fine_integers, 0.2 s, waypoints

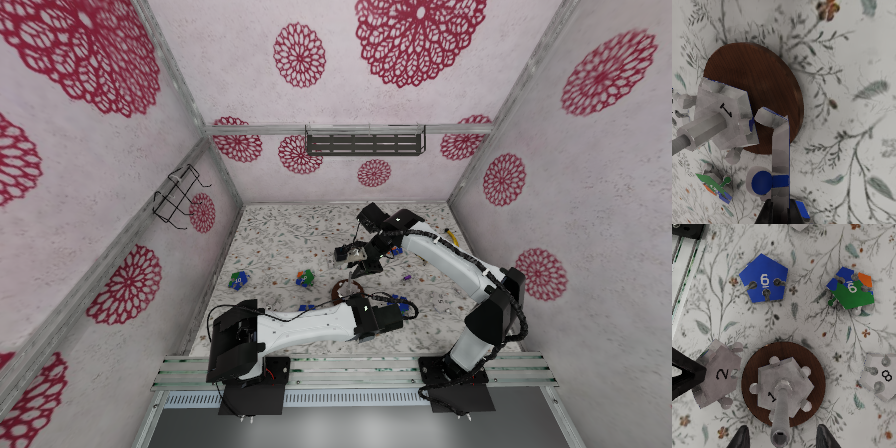R 242 6 206, -16 52 -84, 97 26 -2, 37. L 144 11 111, 45 6 -89, -89 -7 -45, 9. Camera -56 59 799, 64 0 -77, 0 -100 0
24240,554,20574,-16112,-20836,-4540,3691,14401,1061,11083,-20227,18701,-4207,854

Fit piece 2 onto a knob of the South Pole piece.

24261,863,19903,-16437,-20788,-4738,3599,14392,1058,11078,-20231,18705,-4203,0
